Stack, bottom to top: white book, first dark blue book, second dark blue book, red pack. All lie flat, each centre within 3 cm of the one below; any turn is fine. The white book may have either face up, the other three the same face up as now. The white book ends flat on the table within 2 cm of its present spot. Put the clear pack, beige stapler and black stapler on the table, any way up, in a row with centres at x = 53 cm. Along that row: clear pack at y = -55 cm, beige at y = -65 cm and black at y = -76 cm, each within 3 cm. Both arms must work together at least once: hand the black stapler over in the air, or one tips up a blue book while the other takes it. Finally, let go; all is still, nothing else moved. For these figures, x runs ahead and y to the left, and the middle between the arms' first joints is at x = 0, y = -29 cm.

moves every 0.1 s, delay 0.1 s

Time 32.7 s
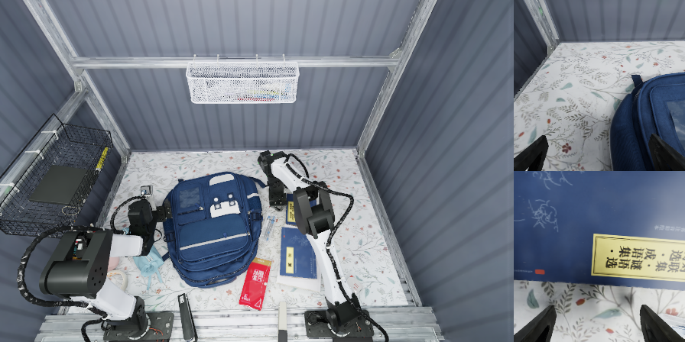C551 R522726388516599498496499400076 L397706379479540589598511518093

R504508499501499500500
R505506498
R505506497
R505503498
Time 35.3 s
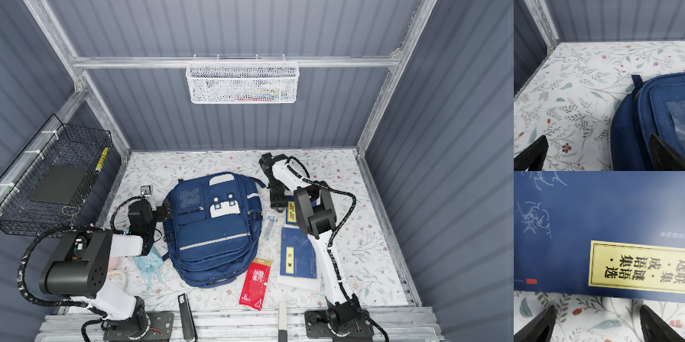C551 R524726388515599499497500400076 L397706379479540589598511518093

R522497505
R528496504502498500500
R531496505502498500500
R535496505502497500500
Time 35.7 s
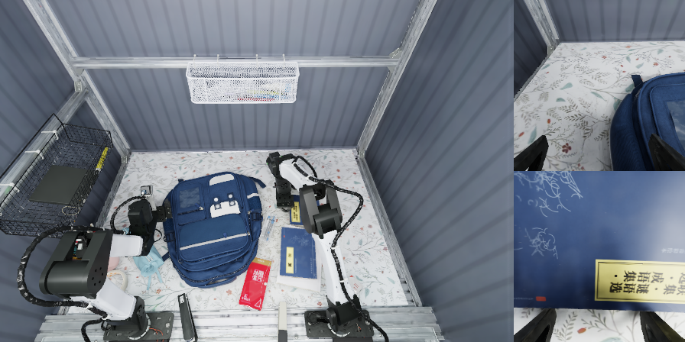C551 R532726388515599499497499400076 L397706379479540589598511518093

R538496507502497500500
R542496506502497499500
R545496506501497499500
R547497505501497499500
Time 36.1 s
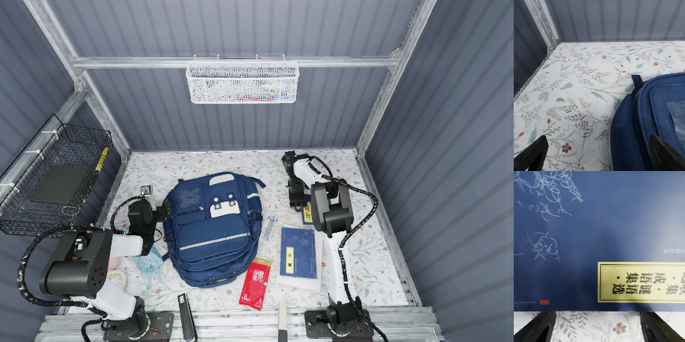C551 R545726388514599499497499400076 L397706379479540589598511518093

R548497504501497499500
R549498503501497499500
R549498503500497499500
R549498504500497499500
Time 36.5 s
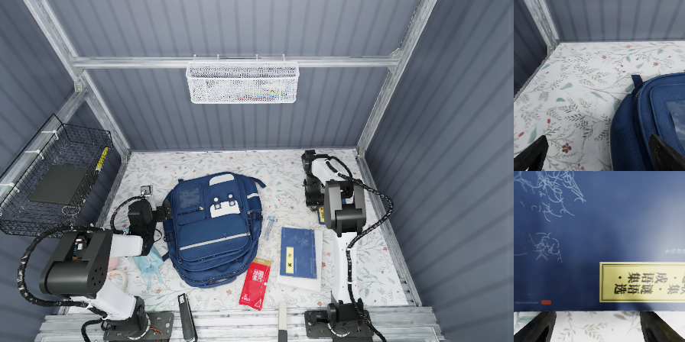C551 R564726388514599498496498400076 L397706379479540589598511518093

R548499503500497499500
R547499504500497499500
R545500505500497499500
R544500507501497499500
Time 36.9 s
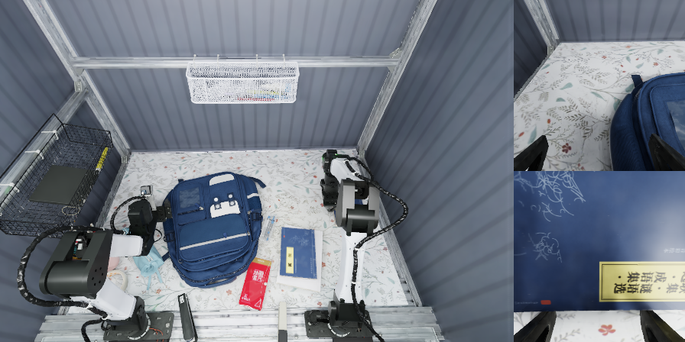C551 R578726387514599496494497400076 L397706379479540589598511518093

R544500509501497499500
R540501510
R536500511501498499500
R526501511502499499500
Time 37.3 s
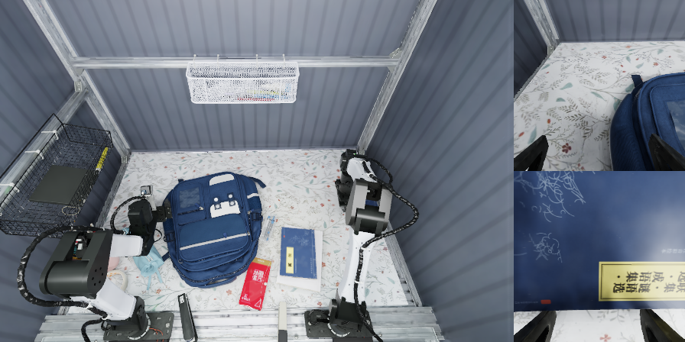C551 R594726387514599495493496400076 L397706379479540589598511518093

R518499512503500498500
R508500511503499499500
R503500512503499499500
R502500512502498499500
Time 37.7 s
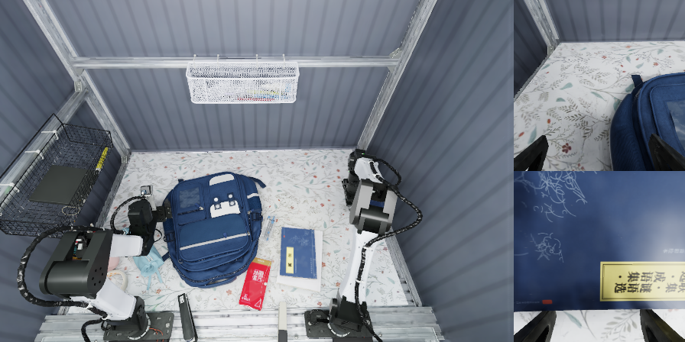C551 R596726387514599495492496400076 L397706379479540589598511518093

R502500512503498499500
R501499511503499499500
R501499511503499499500
R501499510503499499500
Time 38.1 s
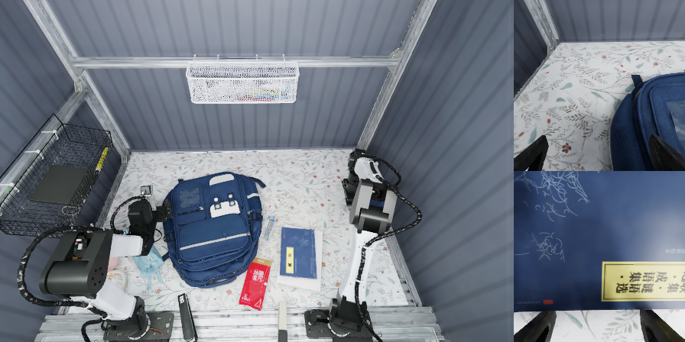C551 R597726388514599495492496400076 L397706379479540589598511518093

R501499509
R500500505
R500500504
R500500503
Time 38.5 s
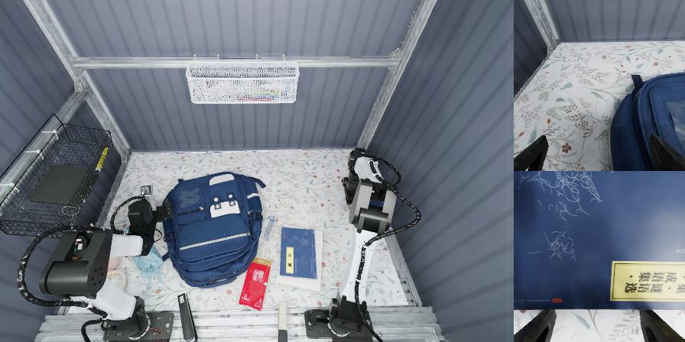C551 R597726390515599497493498400076 L397706379479540589598511518093

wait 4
R496498498499501500500
R492496496498501500500
R488489492496501500500
R484482489495501501500
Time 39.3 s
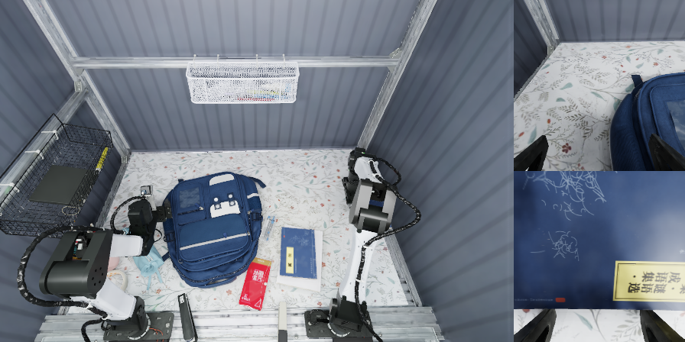C551 R597725390515599497493498400076 L397706379479540589598511518093

R485470489495498499500
R489459490496496498500
R502449496499486491500
R514442501502477485500
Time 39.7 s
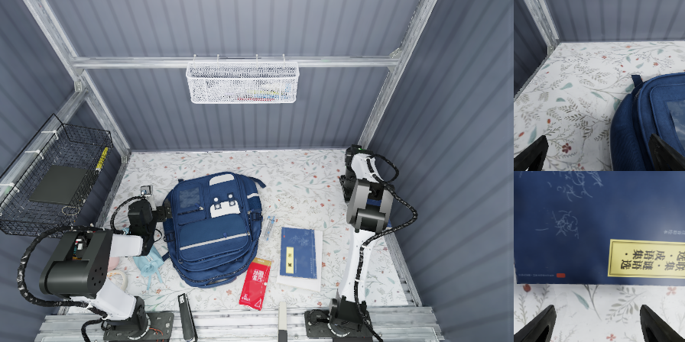C551 R594720390517598494498495400076 L397706379479540589598511518093

R523441502502464476472
R528440503502455470472
R527449497500450466485
R527456495498447463500
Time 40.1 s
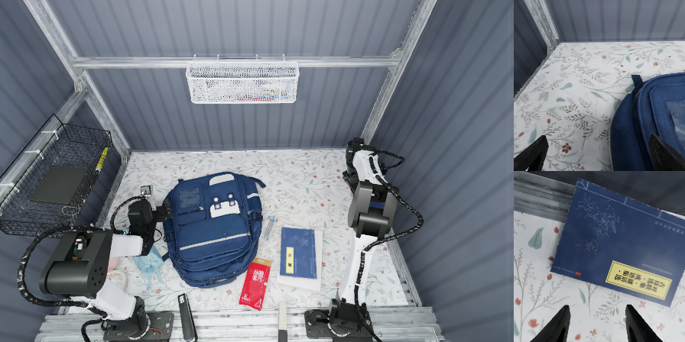C551 R601707387542591507540488409049 L397706379479540589598511518093

R525463494497446463500
R523463496497446463500
R522463497498447463500
R521463497499447463500
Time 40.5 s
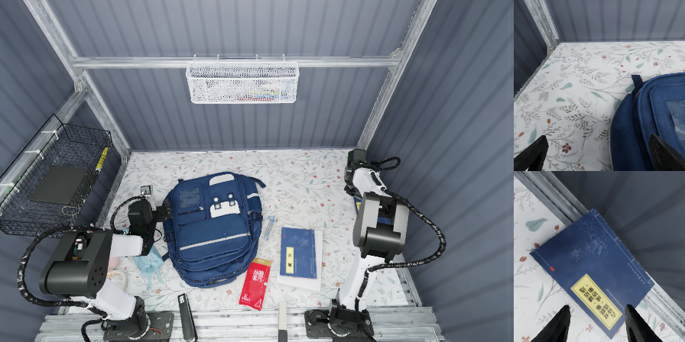C551 R605705380556580523572466440049 L397706379479540589598511518093

R521465496499447463500
R518467496500446463500
R512471496500442464500
R506473496500439464500
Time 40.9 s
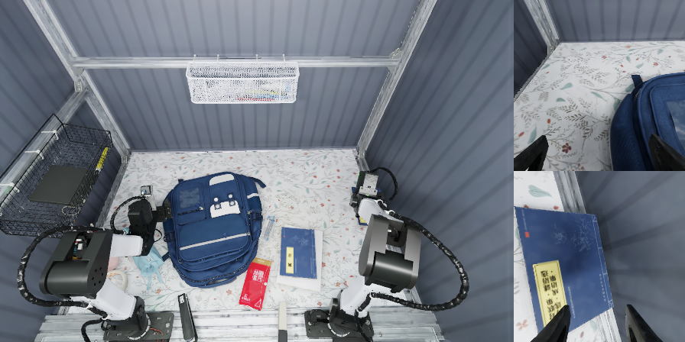C551 R611705369560567544578440485049 L397706379479540589598511518093

R501478494500437463500
R497481493500434462500
R495488488500436464500
R495492485500437465500
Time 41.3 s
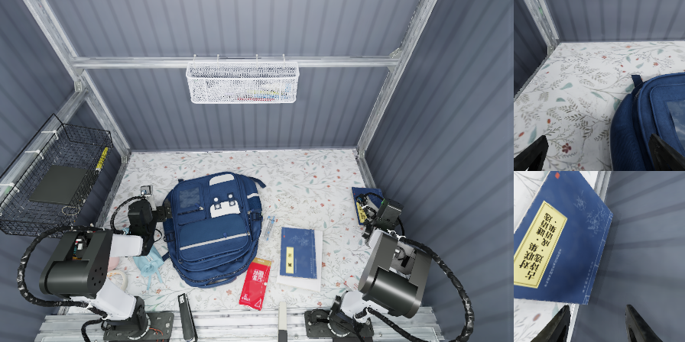C551 R617710357543560568552422535049 L397706379479540589598511518093

R499496486502447470500
R502501488502455474500
R502509495502469483500
R503511499502480489500
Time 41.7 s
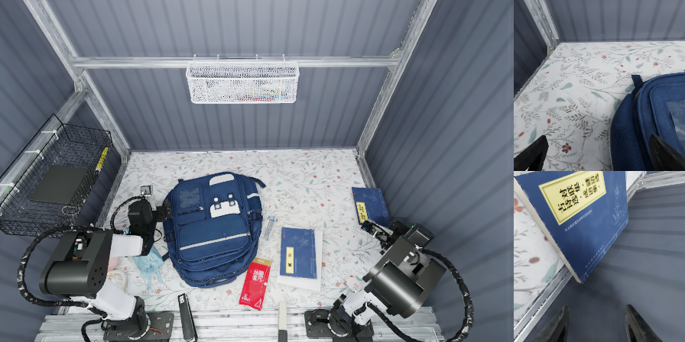C551 R623716348530558576524418553049 L397706379479540589598511518093

R501504505504489494500
R501498509505495497500
R500491510506496498500
R500488509506497498500
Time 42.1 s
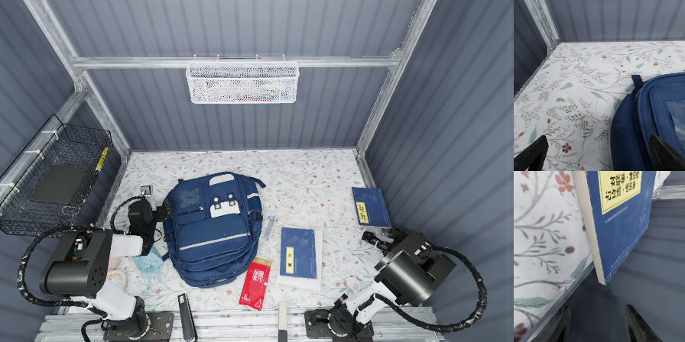C551 R624720348527559576521419555049 L397706379479540589598511518093

R499487508506497498500
R498488507506497499500
R498488507506497499500
R498488507506497499500
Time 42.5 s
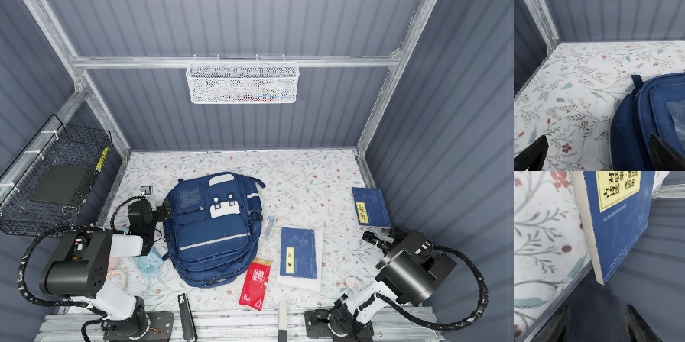C551 R624720349528558577520419555049 L397706379479540589598511518093

R498489506505497499500
R498492505504498500500
R498494503
R499495502
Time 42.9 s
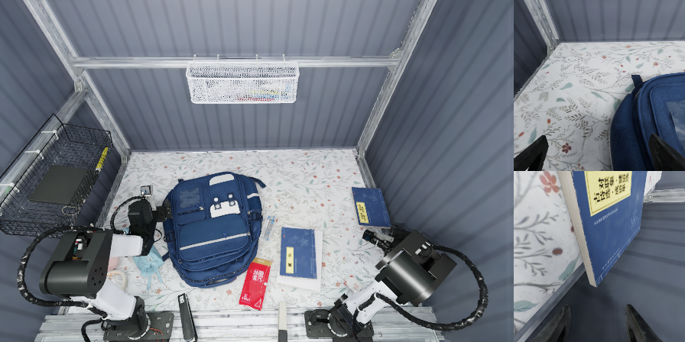C551 R624718350526555579518417552049 L397706379479540589598511518093

R500497500
R500497500
R501497500
R501498500
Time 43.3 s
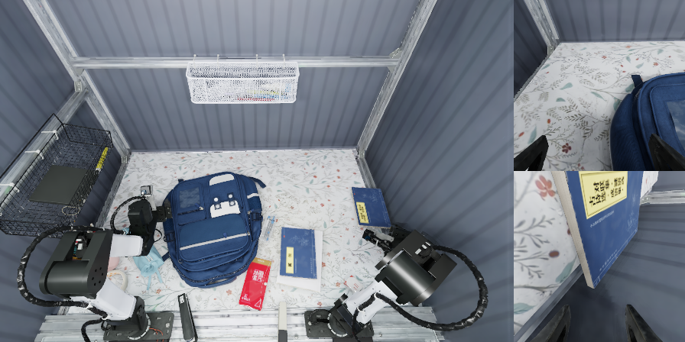C551 R624717350526554580518416551049 L397706379479540589598511518093

hold
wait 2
R503503503500500499500
R505505507501500498500
R508512513
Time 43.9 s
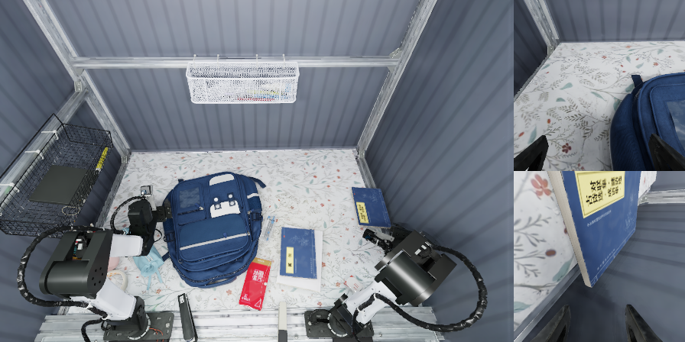C551 R624716351526553580517415550049 L397706379479540589598511518093

R508520518
R507524521
R508523521498502500500
R509519520498502500500
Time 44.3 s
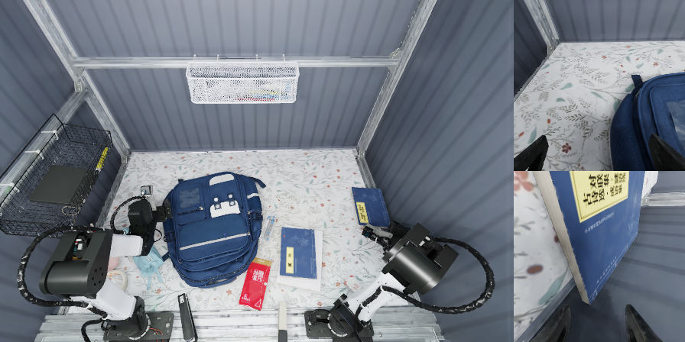C551 R626722358524553581517415550049 L397706379479540589598511518093

R510518519498503500500
R507517513498502500500
R504516509497502500500
R501514503497501500500
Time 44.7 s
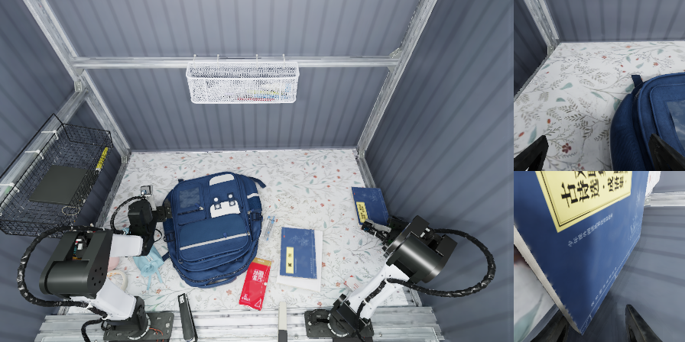C551 R628724363524552582516415550049 L397706379479540589598511518093

R500513501497501501500
R499513499497501501487
R499513499497501501487
R499512499497501501492
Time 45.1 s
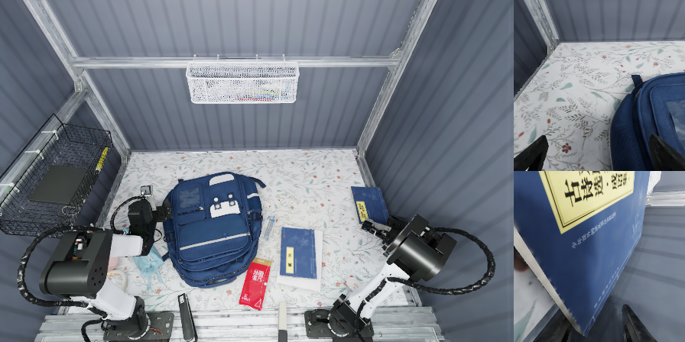C551 R628725363524553581516415550036 L397706379479540589598511518093

R499512499497501501500
R500509499
R500507499
R500497501502501500494
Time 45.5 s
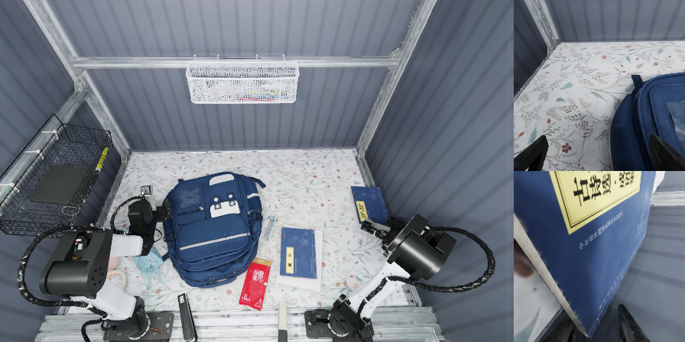C551 R628726364525553581516415551035 L397706379479540589598511518093

R500487504505501500494
R499472507509501499492
R499457510513501497495
R498447510514500496492
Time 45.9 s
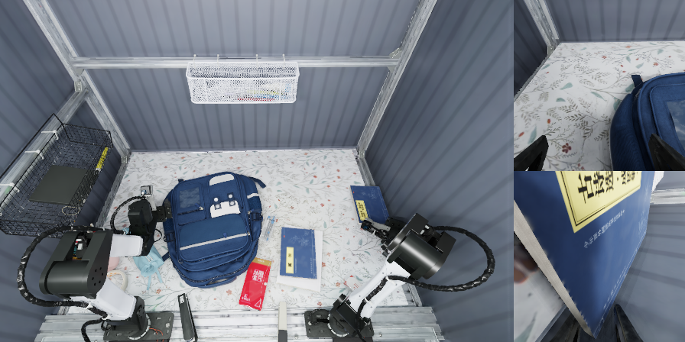C551 R628725364525552582519415549026 L397706379479540589598511518093

R497440510514500495494
R496446508511499495477
R493457505508498495480
R493475501505498497489
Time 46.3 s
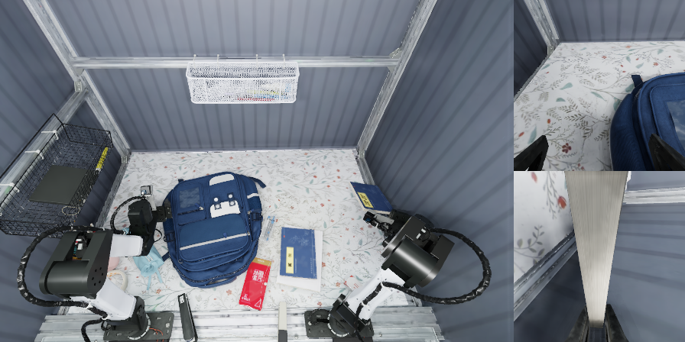C551 R628709368528541587514409539011 L397706379479540589598511518093

R494488498502499500490
R496490498502499499490
R497487499503499498490
R497487499503499498490
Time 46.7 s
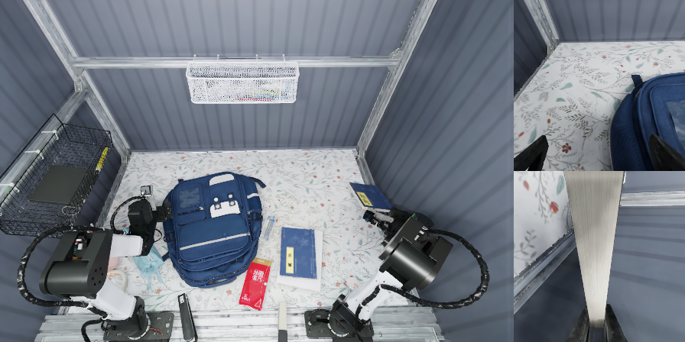C551 R627710368528542586514409540011 L397706379479540589598511518093

R497487499503499498490
R498487500503499499490
R499488501503499498490
R500491502503499499490
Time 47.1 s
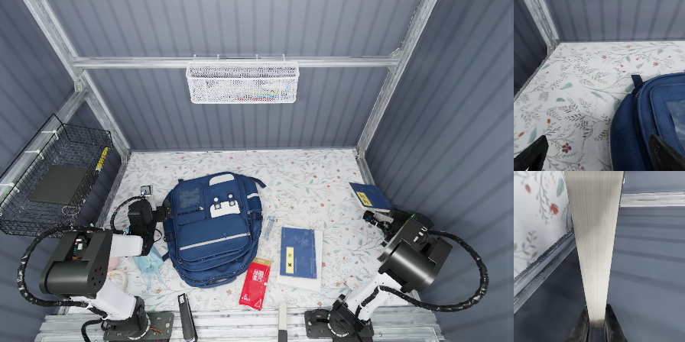C551 R627708367528541587513409539011 L397706379479540589598511518093

R500495502
R499497502
R499497501
R500497501
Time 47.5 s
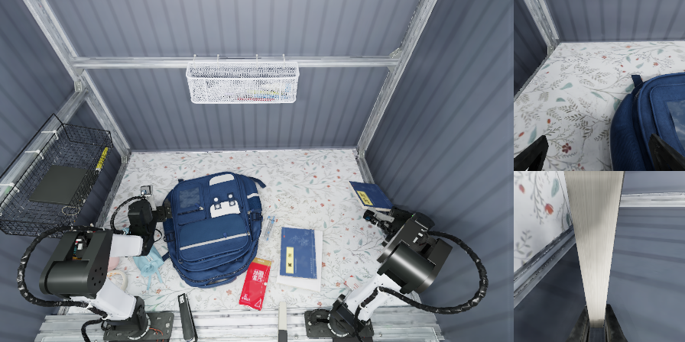C551 R626707367527540587513409538011 L397706379479540589598511518093

R500497501
R501497501
R501498500
hold
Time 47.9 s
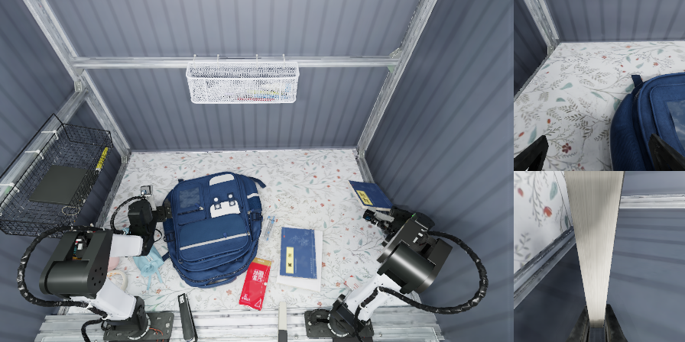C551 R626707368527540588513408537011 L397706379479540589598511518093

hold
hold
hold
hold
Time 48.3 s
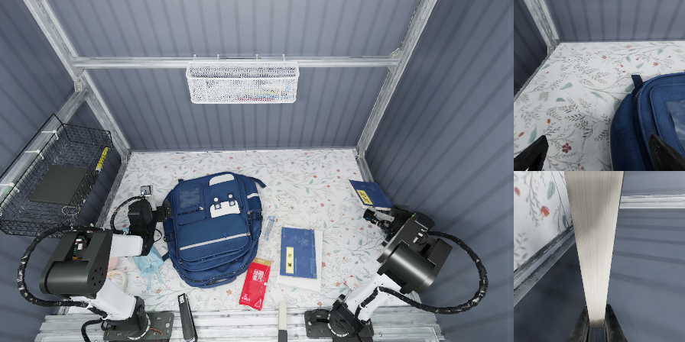C551 R626706368527539588513408537011 L397706379479540589598511518093

R499498500499503500490
R498495499499505499490
R489491503499509499490
R480490506499512498490
R465492511498513498490
R457494512498515497490
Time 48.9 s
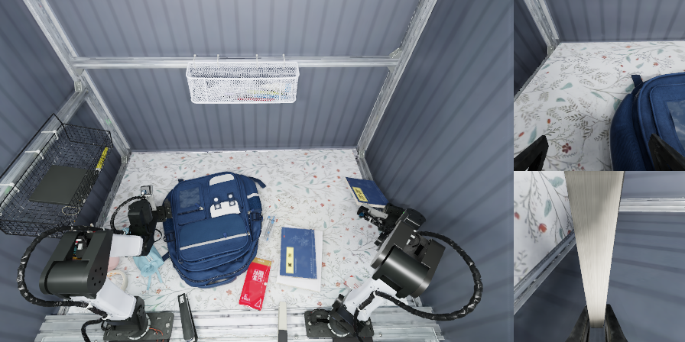C551 R614704371531540587513408537011 L397706379479540589598511518093

R451495510498515497490
R450496505498516497490
R450497495498516497490
R451499488497517496490
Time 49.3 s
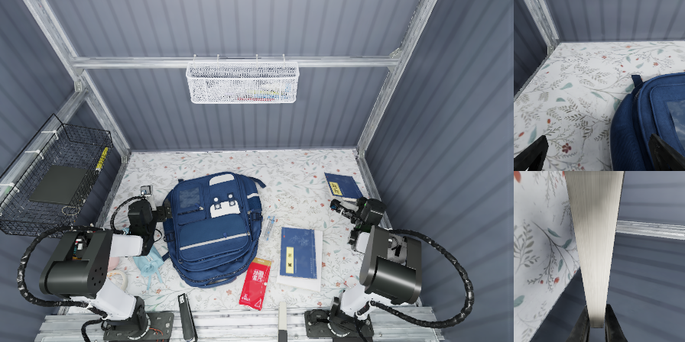C551 R593702376533540586512408538011 L397706379479540589598511518093

R452502475496517496490
R454504467495518495490
R459505456494518494490
R464505449494519493490
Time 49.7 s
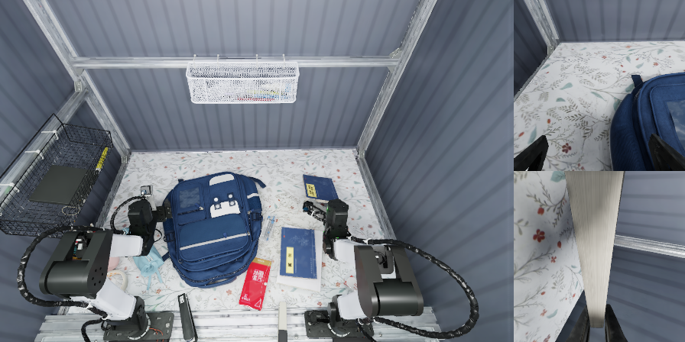C551 R565701369535541584511409540011 L397706379479540589598511518093

R473504441494518491490
R479504435495517489490
R490503434495515488490
R498502435496514487490
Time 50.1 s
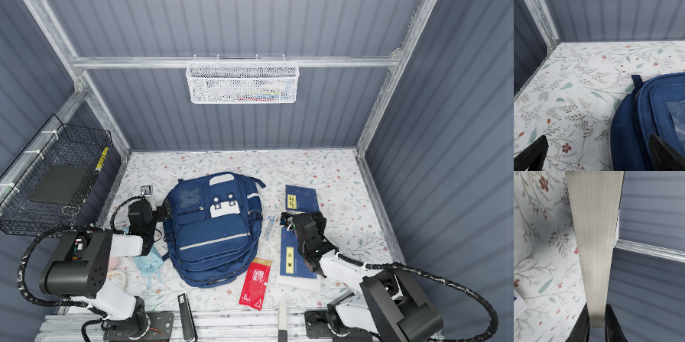C551 R548701352536543583511410542011 L397706379479540589598511518093

R509499440498514487490
R514493445500513486490
R518483453503513488490
R520476457505512489490
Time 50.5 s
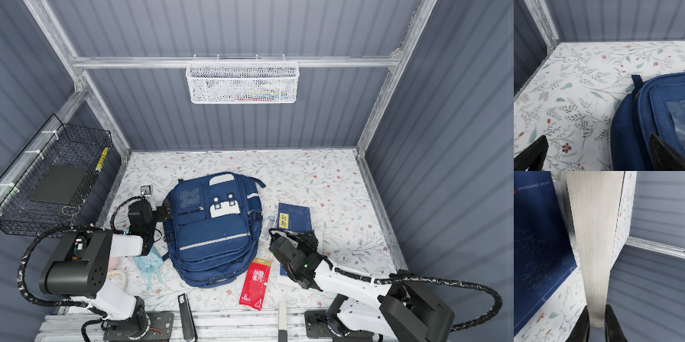C551 R544703338538547579513412546011 L397706379479540589598511518093

R524474460506512488490
R526474461506511486490
R528472461507510485490
R527469461508509486490
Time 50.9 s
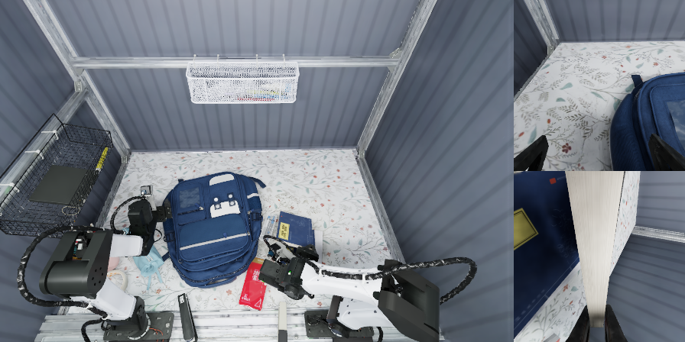C551 R543702325543548576519413545011 L397706379479540589598511518093

R524472465507506486490
R521474469506503486490
R515479480504499485490
R508482489502495484490
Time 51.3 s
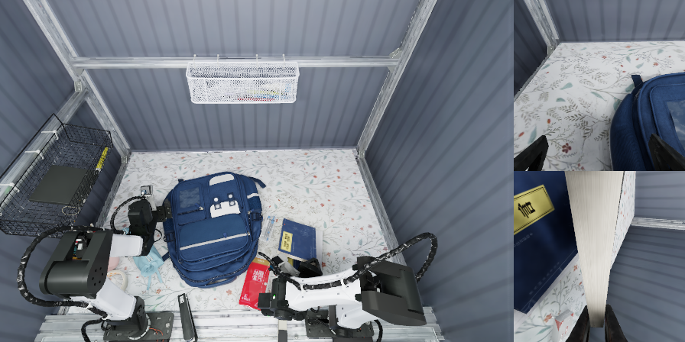C551 R543700314543547577523412541011 L397706379479540589598511518093

R508483497502496484490
R509483500502496483490
R509483502502496483490
R509483502502496483490
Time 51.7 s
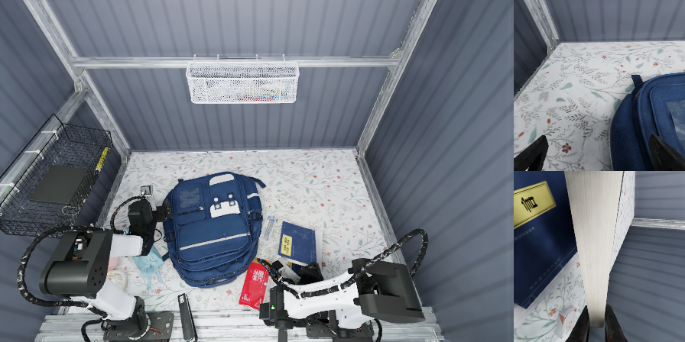C551 R543700313542547578523412541011 L397706379479540589598511518093

R509483502502496483490
R509483502501496483490
R510483503501497483490
R510483503502497485490
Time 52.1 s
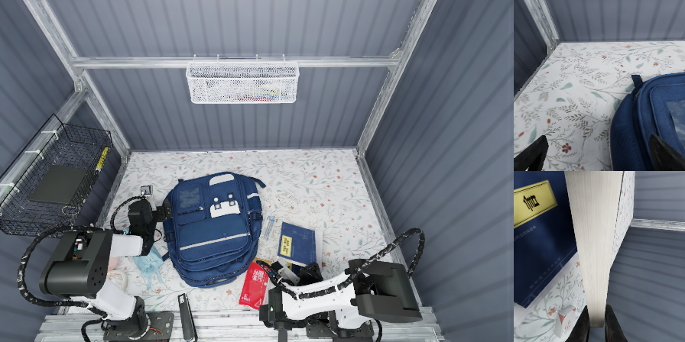C551 R543700313543545578520411541011 L397706379479540589598511518093

R510483503502497486490
R510485503502497488490
R508486503502497490490
R505489503502498492490
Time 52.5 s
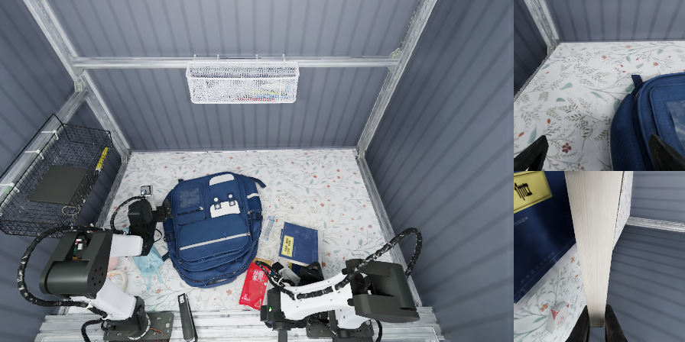C551 R545698313546542578513410541011 L397706379479540589598511518093

R503491503501498494490
R502494502501498496490
R500497501
hold
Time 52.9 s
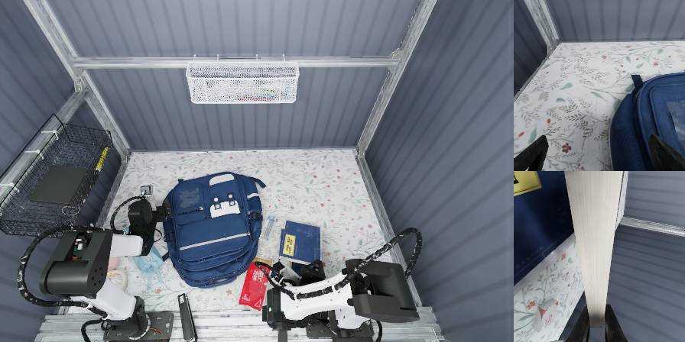C551 R546696314546539580508409540011 L397706379479540589598511518093

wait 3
R498508499499501503490
R495514499499501505490
R494524497496501505490
R495532494493501505490
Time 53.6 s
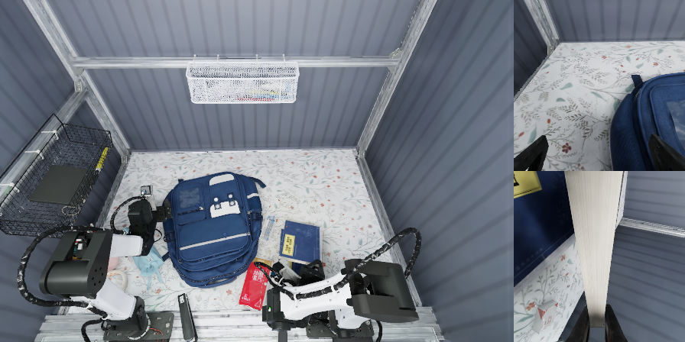C551 R544698314545540580509409541011 L397706379479540589598511518093

R497538490488501504514
R497541486483501504500
R496542485480501504500
R496543484478501504490
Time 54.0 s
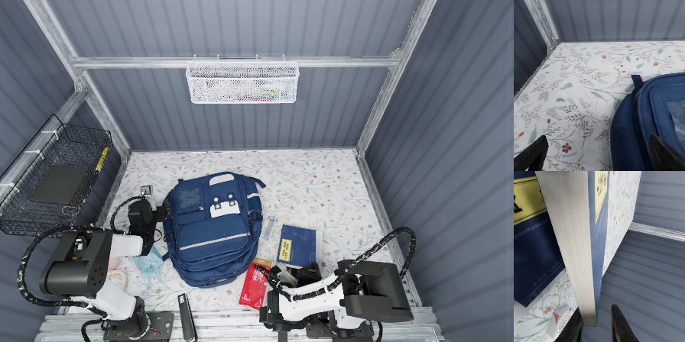C551 R543705313543547577509413548024 L397706379479540589598511518093

R498540486479501504491
R498537488480501505495
R501531490483503504500
R503527490485503503500
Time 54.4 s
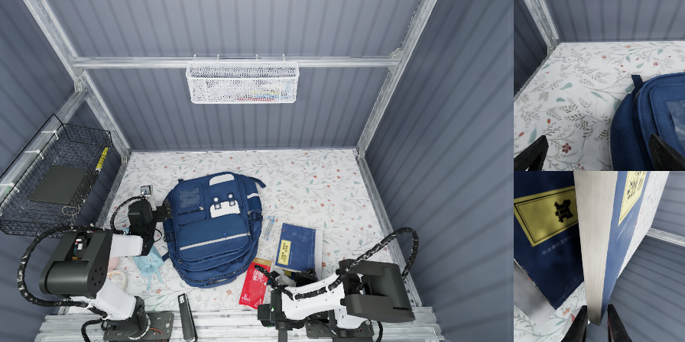C551 R542712311541557571510420559016 L397706379479540589598511518093

R504521490488503502516
R506516490490504502516
R504512492492504503509
R503511493493504503500
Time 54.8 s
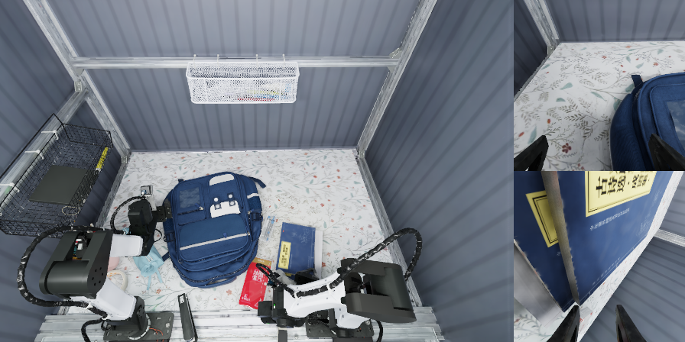C551 R543714311542560569509422562031 L397706379479540589598511518093

R503511493494504503500
R502511493494503503500
R502511493494503503500
R502511493494503503500
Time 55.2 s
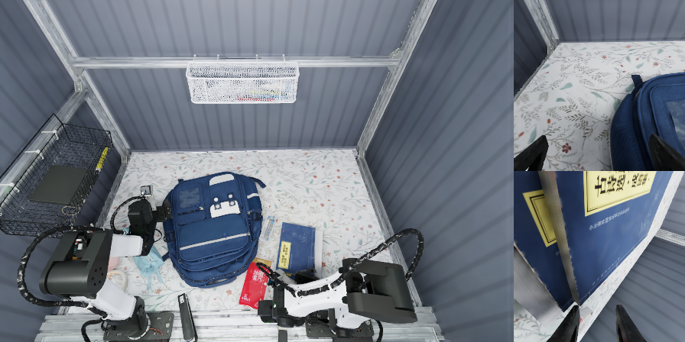C551 R543714311542560568509423563031 L397706379479540589598511518093

R502510494495503503500
R501508495496502503500
R499505497498502502500
R499502499
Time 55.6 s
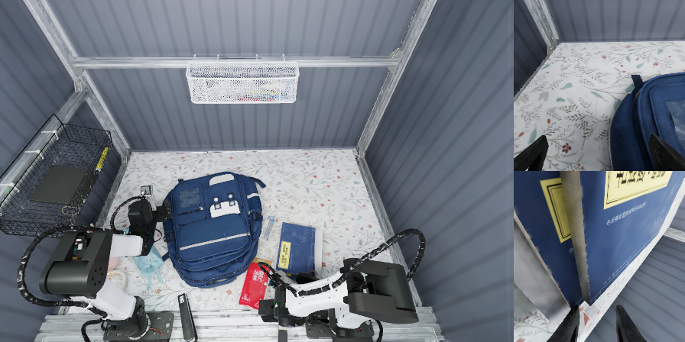C551 R544716309542564564513426566031 L397706379479540589598511518093

hold
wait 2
R502497497500501498500
R505494493499502496500
R502488489497498494500
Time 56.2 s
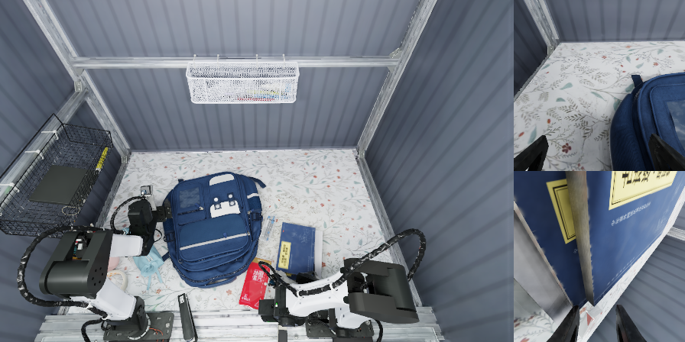C551 R544717308543565563514426566031 L397706379479540589598511518093

R498482487495495493500
R487482487488484495537
R479484487482476496537
R472490484476466497519
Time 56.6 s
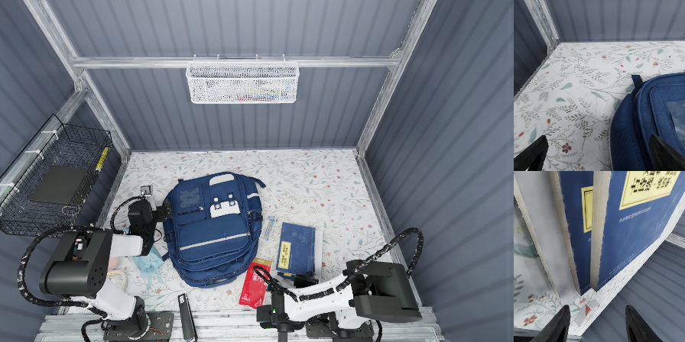C551 R539712304534572561502435576068 L397706379479540589598511518093

R467496481473458497500
R467500477472455497500
R465501473471454499500
R466500470471454500500
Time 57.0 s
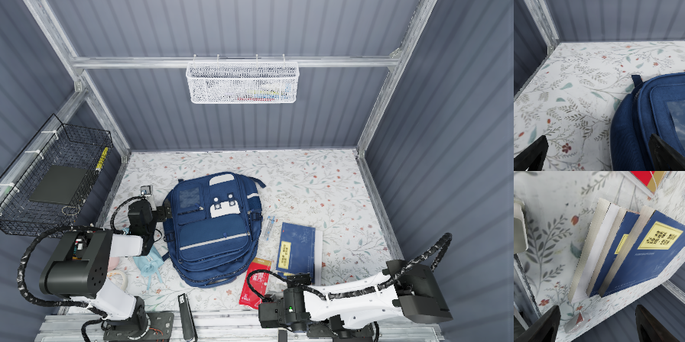C551 R532711299515585551474454585068 L397706379479540589598511518093

R466499467471454501500
R468497465471455503500
R469495463471455504500
R471493462471455505500
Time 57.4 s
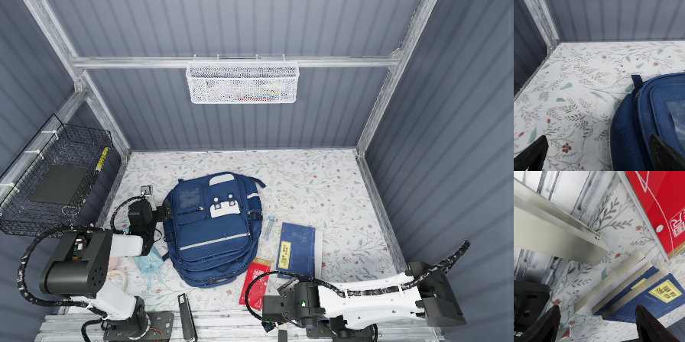C551 R526712290499597524437481575068 L397706379479540589598511518093

R473491461471455507500
R476489461471455508500
R479487460470455508500
R482486461471456508500
